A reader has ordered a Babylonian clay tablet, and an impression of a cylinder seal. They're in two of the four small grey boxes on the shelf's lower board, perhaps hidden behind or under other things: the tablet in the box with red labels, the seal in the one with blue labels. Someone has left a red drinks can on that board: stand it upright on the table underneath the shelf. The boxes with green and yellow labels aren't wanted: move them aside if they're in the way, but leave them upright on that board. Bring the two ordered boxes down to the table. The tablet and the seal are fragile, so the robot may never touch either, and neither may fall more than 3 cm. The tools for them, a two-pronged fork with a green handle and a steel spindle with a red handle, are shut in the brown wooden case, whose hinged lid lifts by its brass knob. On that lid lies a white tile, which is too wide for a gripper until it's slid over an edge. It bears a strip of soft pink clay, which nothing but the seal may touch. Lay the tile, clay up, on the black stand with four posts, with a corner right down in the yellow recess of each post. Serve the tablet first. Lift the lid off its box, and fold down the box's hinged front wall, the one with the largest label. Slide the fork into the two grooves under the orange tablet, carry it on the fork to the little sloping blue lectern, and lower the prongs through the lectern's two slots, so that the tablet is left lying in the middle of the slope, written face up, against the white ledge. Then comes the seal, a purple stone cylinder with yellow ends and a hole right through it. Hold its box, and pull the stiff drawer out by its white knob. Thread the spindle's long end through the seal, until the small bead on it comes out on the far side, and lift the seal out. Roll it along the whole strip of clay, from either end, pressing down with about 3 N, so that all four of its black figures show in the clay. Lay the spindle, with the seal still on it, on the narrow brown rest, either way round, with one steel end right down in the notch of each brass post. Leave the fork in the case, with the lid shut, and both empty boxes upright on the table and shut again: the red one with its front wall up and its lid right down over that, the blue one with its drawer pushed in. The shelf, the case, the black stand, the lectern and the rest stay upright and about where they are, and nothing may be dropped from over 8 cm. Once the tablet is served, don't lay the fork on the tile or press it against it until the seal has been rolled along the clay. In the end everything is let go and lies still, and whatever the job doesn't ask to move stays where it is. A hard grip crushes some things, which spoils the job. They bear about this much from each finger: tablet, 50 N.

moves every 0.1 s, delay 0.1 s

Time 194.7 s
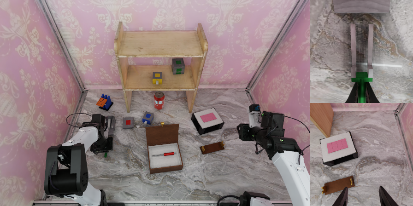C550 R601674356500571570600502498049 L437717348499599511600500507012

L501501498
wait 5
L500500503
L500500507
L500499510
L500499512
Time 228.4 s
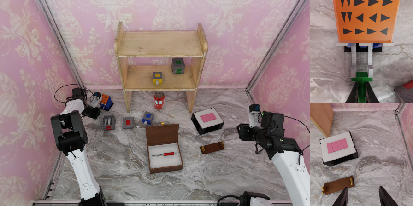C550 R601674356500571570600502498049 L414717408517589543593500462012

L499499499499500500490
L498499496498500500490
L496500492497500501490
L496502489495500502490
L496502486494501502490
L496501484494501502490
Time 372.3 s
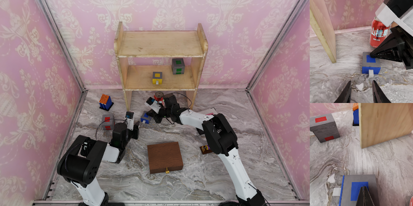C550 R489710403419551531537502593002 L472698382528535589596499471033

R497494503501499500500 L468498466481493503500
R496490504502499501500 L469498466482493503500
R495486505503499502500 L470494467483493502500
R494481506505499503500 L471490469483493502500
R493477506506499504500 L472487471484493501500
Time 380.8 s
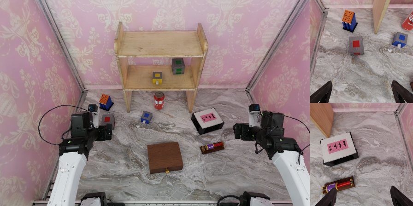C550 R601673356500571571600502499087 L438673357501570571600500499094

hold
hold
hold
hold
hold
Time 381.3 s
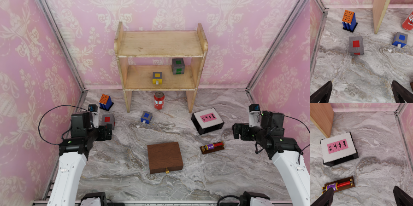C550 R601673356500571571600502499093 L438673357501570571600500499094

hold
hold
hold
hold
hold
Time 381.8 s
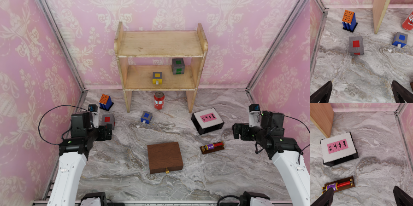C550 R601673356500571571600502499093 L438673357501570571600500499094

hold
hold
hold
hold
hold
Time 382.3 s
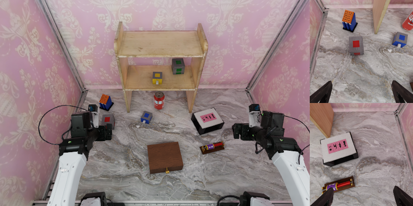C550 R601673356500571571600502499093 L438673357501570571600500499094

done
